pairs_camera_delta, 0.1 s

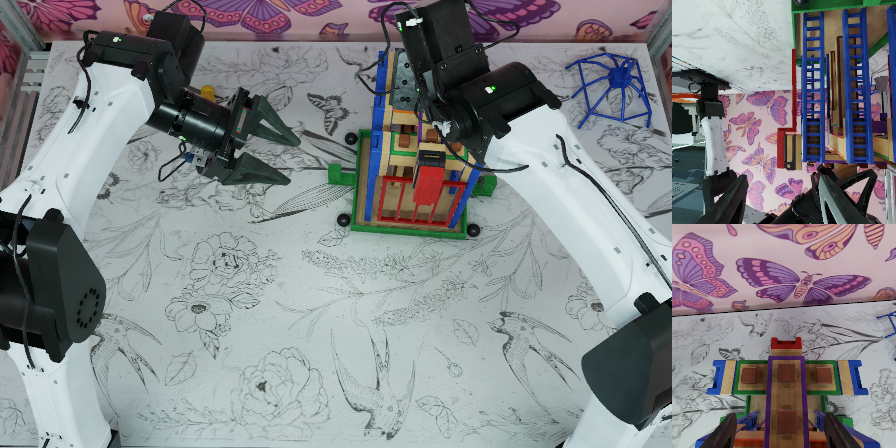R 122 -193 746, 4 -40 91, 100 9 0, 61. L -64 -81 742, 85 35 38, 20 -90 38, 54. Camera 866, 0 -40 -92

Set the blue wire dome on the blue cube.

R: position x=+3 y=+8 z=+10 rotation rx=-2.6 ry=+1.4 rz=-0.6 grip=+1 | L: position x=+0 y=+0 z=+0 grip=+1
